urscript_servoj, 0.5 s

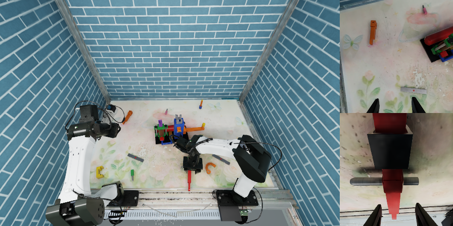R joints 53 98 58 -57 -12 58, 127 -81 41, -26 2 -97, -11 -99 1, 42. L joints 13 64 70 -62 16 22, 279 319 261, 59 -15 -79, -24 -97 0, 40. Camera -123 35 861, 64 0 -77, 0 -100 -1
servoj([0.9172, 1.7168, 1.0152, -0.9931, -0.2121, 1.0150]) # right
rq_move(141) # right
servoj([0.2233, 1.1135, 1.2280, -1.0772, 0.2783, 0.3797]) # left
rq_move(147) # left

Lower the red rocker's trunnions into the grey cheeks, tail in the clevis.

servoj([0.9400, 1.7500, 0.9717, -0.8939, -0.2116, 1.0390]) # right
rq_move(140) # right
rq_move(144) # left
